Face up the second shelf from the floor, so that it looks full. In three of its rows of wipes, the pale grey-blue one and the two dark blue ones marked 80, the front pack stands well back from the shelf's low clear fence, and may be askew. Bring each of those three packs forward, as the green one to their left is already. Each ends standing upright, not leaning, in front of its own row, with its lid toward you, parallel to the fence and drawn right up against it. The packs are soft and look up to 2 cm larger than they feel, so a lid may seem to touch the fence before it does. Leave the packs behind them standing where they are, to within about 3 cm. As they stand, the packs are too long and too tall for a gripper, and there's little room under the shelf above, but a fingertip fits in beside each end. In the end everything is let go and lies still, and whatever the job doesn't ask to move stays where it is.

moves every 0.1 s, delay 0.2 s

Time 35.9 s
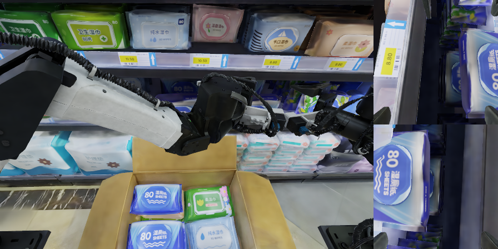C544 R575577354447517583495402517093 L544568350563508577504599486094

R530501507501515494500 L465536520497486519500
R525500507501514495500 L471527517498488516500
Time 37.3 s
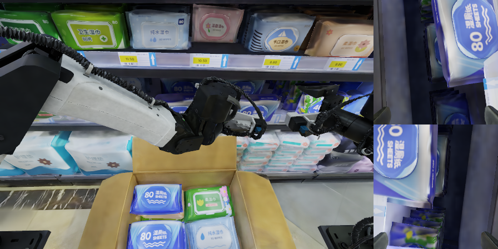C544 R583579356460520589492402518093 L534578355550520584488598483094

L502502500
L502502500
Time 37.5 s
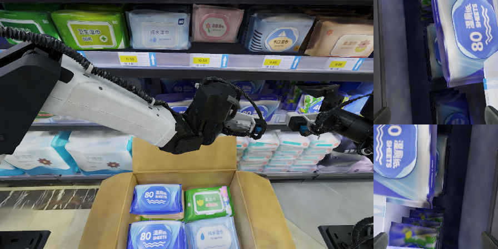C544 R583579356460519590492402517093 L534578355550520584488598483094

L501502500
L502502500
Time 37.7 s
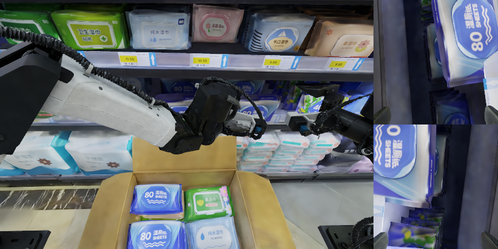C544 R583578356460519590492402517093 L534578355550520584488598483094

L501502500
L501502500
L502502500
L502502500
L501502500
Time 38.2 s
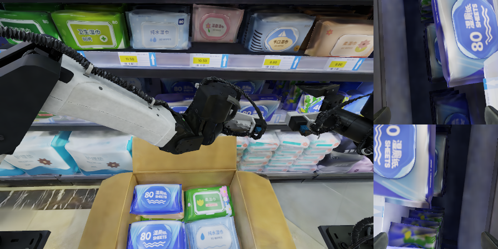C544 R583578356460519590492402517093 L534578355550520584488598483094

L501502500
L501502500
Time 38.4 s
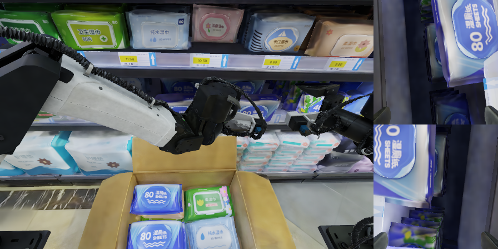C544 R583578356460519590493402517093 L534578355550520584488598483094

L501502499
L501501500
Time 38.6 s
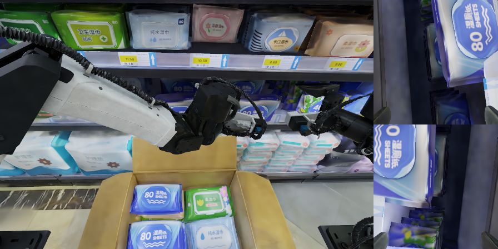C544 R583578356460519590493402517093 L534578355550520584488598483094

hold
hold
